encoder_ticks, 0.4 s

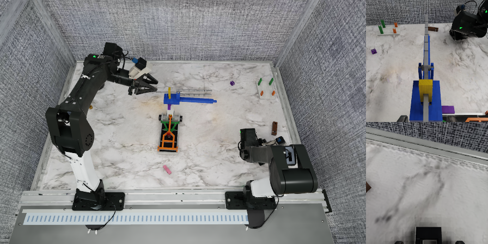R joints 3 83 15 1 53 62, 211 -431 13, 27 -80 -54, -95 -32 0, 42. L joints -10 113 107 -66 68 70, 380 78 264, -4 -93 -36, -100 5 -1, 32. Camera -144 -15 923, 48 -2 -87, -1 -100 2
2077,2997,2224,2056,2656,2755,42,1936,3330,3266,1299,2816,2848,32

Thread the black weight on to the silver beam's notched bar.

2079,3002,2230,2047,2659,2766,0,1936,3330,3266,1299,2816,2849,32
